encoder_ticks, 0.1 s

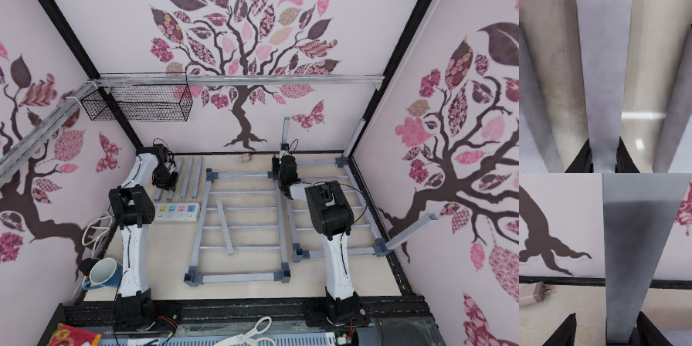R joints 15 130 80 38 10 3, 615 -171 115, 97 8 -21, 7 -100 -2, 56. L joints 7 153 145 -81 1 5, 506 360 14, 1 -1 -100, 2 -100 1, 20. Camera -57 -61 798, 64 -1 -77, -2 -100 -1
2217,3532,2962,2478,2166,2088,56,2125,3794,3699,1125,2061,2110,20

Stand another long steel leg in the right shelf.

2205,3510,2961,2497,2170,2074,58,2125,3794,3699,1125,2061,2110,0
